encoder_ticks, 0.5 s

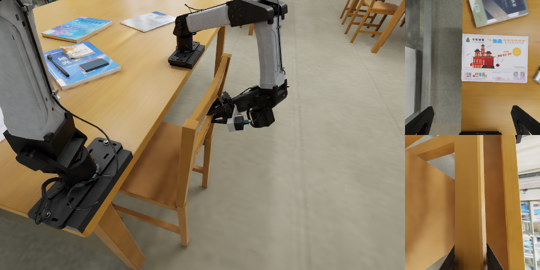R joints 151 158 91 -79 56 72, -172 -50 -69, 81 50 -31, 37 -1 93, 30. L joints 14 77 97 -84 7 11, 272 358 310, 45 0 -89, 2 -100 1, 95. Camera -289 466 391, 17 -67 -72, -96 -28 3
3762,3850,3086,1154,2689,2866,30,2208,2922,3148,1095,2123,2173,95

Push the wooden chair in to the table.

3708,3833,2985,1236,2654,2853,20,2208,2922,3148,1095,2123,2173,95
